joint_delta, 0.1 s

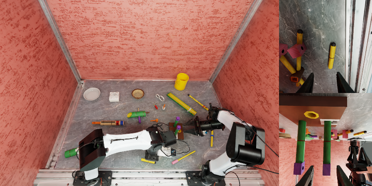R joints -15 92 52 -65 -59 70, 243 -220 114, 8 85 -51, -100 8 -3, 36. L joints -73 102 78 -64 0 24, 102 -12 92, 2 -3 -100, -99 13 -2, 39. Camera -116 61 883, 63 -1 -77, 0 -100 1

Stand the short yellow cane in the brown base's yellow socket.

R500500500500500500501 L483514485509499510499
